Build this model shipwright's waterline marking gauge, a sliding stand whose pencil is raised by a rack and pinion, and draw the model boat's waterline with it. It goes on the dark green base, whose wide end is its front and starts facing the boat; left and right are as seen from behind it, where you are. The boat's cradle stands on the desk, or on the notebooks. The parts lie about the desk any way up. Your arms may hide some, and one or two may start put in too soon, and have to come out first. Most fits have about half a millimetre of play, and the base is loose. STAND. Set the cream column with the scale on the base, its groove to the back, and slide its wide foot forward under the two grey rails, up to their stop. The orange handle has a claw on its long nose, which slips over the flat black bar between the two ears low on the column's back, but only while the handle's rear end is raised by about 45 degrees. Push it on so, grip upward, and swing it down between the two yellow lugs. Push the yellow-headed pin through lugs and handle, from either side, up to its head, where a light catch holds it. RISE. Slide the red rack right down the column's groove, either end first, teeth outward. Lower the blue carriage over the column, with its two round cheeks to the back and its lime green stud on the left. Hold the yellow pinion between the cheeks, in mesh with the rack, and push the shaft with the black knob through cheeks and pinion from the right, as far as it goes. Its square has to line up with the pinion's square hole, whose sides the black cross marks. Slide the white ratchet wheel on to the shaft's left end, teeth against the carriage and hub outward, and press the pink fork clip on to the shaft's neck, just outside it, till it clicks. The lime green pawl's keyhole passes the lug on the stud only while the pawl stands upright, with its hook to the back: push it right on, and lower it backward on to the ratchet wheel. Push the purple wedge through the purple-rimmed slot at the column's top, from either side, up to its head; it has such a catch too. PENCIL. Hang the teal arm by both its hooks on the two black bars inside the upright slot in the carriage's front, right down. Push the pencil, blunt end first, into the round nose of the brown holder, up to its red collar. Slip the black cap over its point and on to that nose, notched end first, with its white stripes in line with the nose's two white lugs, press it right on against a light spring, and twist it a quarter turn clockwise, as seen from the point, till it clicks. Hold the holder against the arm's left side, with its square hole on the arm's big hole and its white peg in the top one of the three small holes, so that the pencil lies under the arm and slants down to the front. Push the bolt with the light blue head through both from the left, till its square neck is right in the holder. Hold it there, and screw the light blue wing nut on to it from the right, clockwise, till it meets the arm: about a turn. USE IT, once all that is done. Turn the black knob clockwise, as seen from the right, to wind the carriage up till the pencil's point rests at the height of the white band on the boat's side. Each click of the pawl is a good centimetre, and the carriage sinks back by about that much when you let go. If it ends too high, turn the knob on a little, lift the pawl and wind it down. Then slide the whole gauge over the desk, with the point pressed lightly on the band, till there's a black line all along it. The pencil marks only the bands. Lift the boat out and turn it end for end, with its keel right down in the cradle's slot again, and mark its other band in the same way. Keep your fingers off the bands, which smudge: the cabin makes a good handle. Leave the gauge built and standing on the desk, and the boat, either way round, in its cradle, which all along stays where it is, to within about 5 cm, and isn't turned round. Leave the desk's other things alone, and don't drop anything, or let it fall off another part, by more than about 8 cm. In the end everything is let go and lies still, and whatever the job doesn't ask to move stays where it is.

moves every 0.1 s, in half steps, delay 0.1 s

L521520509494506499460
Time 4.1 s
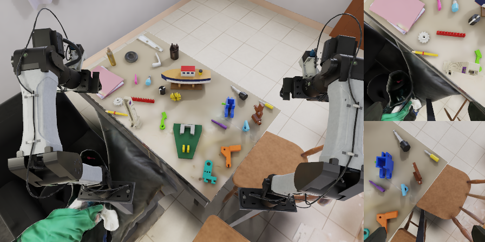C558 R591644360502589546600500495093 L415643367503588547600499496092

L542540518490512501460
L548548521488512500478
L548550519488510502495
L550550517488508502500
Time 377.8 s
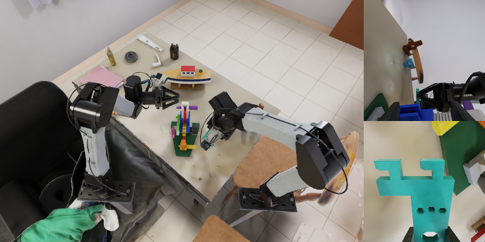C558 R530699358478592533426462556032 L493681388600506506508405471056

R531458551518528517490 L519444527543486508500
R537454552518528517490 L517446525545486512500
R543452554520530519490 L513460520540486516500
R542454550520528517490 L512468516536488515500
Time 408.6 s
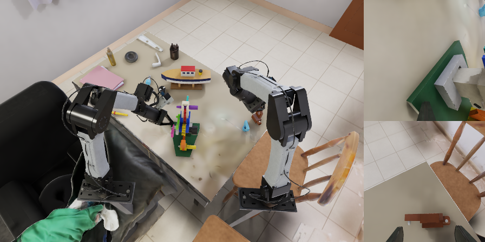C558 R583692385568571517532492406057 L486713374577564497553434447000

R516518502 L493522493495498509500
R512514500 L493522493495498509500
R510512499 L493522493495498509500
R510512499 L493522493495498509500
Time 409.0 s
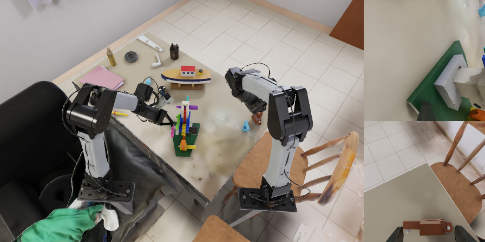C558 R585694386568571517533491406057 L486713374577564497553434447000

R512514500 L493522493495498509500
R512516500 L493522493495498509500
R510512499 L493522493495498509500
R506508499 L493522493495498509500
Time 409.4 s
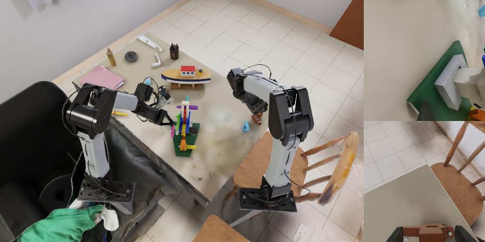C558 R587696386568571517533491406057 L486713374577564497553434447000

R502506498 L493522493495498509500
R500504498 L493522493495498509500
R500504498 L493522493495498509500
R500504498 L493522493495498509500
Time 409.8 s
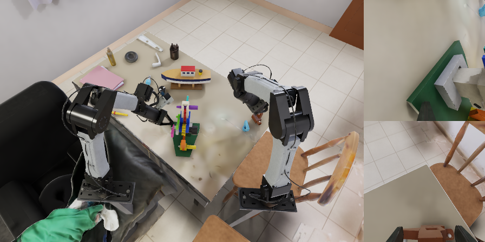C558 R587696386568571517533490406057 L486713374577564497553434447000

L493522493495498509500
L493522493495498509500
L493522493495498509500
L493522493495498509500
L493522493495498509500
L493522493495498509500
L493522493495498509500
L493522493495498509500
R500502500498500500460 L493522493495498509500
R500502500498500500460 L493522493495498509500
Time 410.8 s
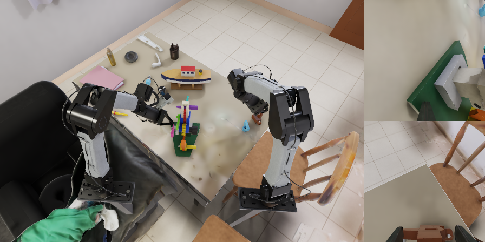C558 R587697386568571517533490406036 L486713374577564497553434447000

R500502500498500500465 L493522493495498509500
R500502500498500500477 L493522493495498509500
R500502500500500500477 L493522493495498509500
R500502502500500500477 L493522493495498509500
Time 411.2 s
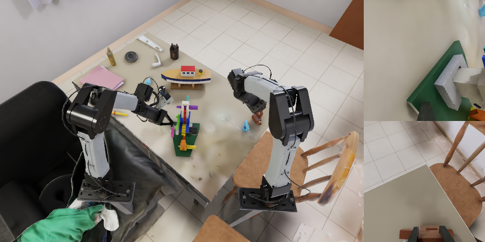C558 R587697386569571517533490406024 L486713374577564497553434447000

L493522493495498509500
L493522493495498509500
L493522493495498509500
L493522493495498509500
L493522493495498509500
L493522493495498509500
L493522493495498509500
L493522493495498509500
L493522493495498509500
L493522493495498509500
L493522493495498509500
L493522493495498509500
L493522493495498509500
R496472501 L494484501501498504500
R494442501498496500490 L495446509506500501500
R478424511500486500490 L481440524515502506540
R464414523504478501490 L473434553533504507540
R448412525502466500490 L462438582549510511526
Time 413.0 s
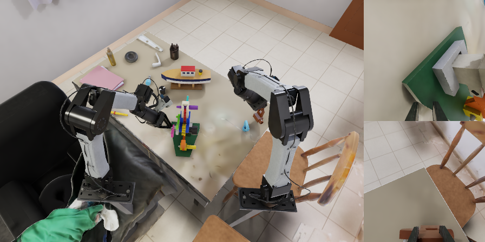C558 R586691387569571515536484408024 L483713368573568490555434449039

R434410527500458500490 L448444598558512516505
R426408524498452500490 L437446602562516519500
R426404522498450498490 L434450600562520521500
R425402516498448498490 L430450595559524522500
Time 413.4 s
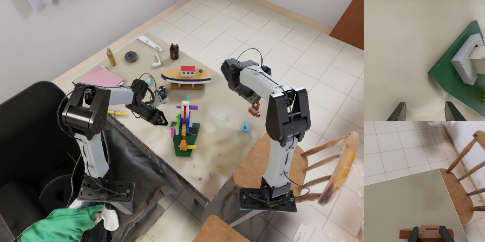C558 R576683392566571526555479419024 L473713376562578497558452435043

R426400512499448496490 L429450593557526524500
R426400506497448495490 L425452587553528526500
R427398502497448495490 L422454584551530527500
R428398498499448494490 L418454580547532529500
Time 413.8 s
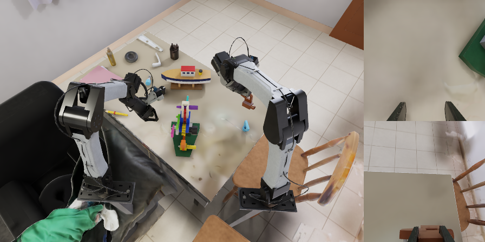C558 R565673394560570538573471438024 L462712382550587503553472420043

R426398494499446494490 L415456575543532528500
R427398488499446494490 L411456571540534530500
R430398484499448492490 L410454566536536529500
R432396479501448492490 L409452562534538531500
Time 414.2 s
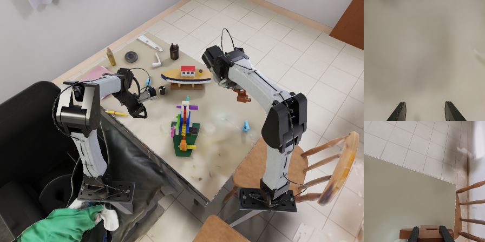C558 R553663394553569549584464460024 L449711386536593504540488409043

R433398475501448492490 L409450562532538531500
R435396471501448490490 L405448556528538530500
R438394467503448490490 L404448551526540530500
R440396463503448490490 L403446547522540529500
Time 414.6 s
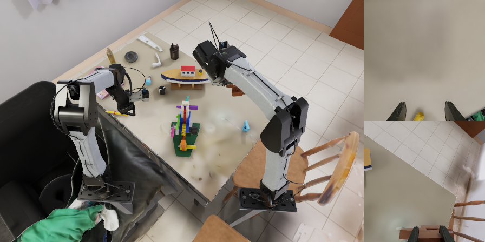C558 R542653393544567560589456484024 L435709388521598503522498402043

R443396458504448488490 L401446541518542529500
R446396456504448488490 L402444537516542528500
R446398452506448489490 L402444535514542528500
R450408451503448490490 L409450532513540526500
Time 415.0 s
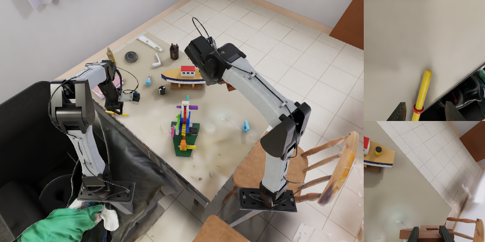C558 R533643389533565569585448508024 L422706387507600498500498400043

R453420447499450490490 L413456530511536524500
R453440449495450491490 L431480529512526518500
R450458451491450493490 L447498531512518512500
R448472450487448494490 L466496530513510506500
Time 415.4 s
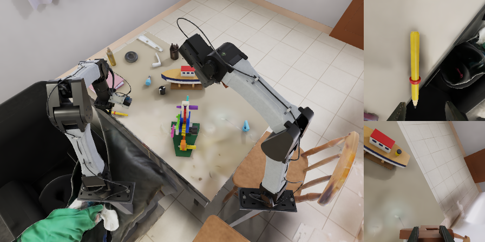C558 R525638383523566572575441530024 L412706388497600496483496402043

R449476448484448496490 L477490523512504502500
R447480446484448498490 L483482520512498500500
R443480444486448498490 L485478522512496500500
R443482442486446500490 L487478522512494500500
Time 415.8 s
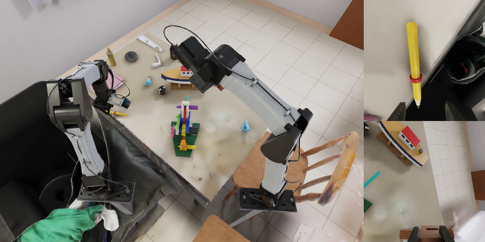C558 R517640378511572569562441552024 L411708388495600496479495402043

R444482440486446500490 L487478522512494498500
R446480438486446500490 L489478523512494498500
R448480436488444500490 L493478519510496497500
R446480436488444500490 L500478518510498497500
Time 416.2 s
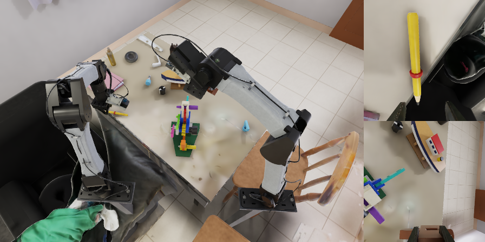C558 R509643372499578563543444570024 L409708388495600497481496402043

R449480434490444501490 L504480517508500497500
R449478430490442503490 L504482513506500499500
R449478428490442503490 L503486508
R452476427490442503490 L502490502
